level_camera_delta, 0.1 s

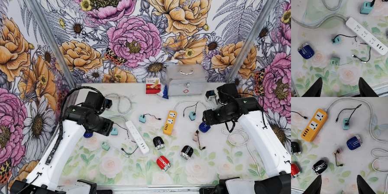R 303 657 420, -11 92 38, 97 1 24, 59. L -191 670 382, 10 93 34, 94 2 -34, 59. Camera 881, 0 76 65, 100 0 0

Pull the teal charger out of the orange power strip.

R498501503500499499501 L503488497503502496501
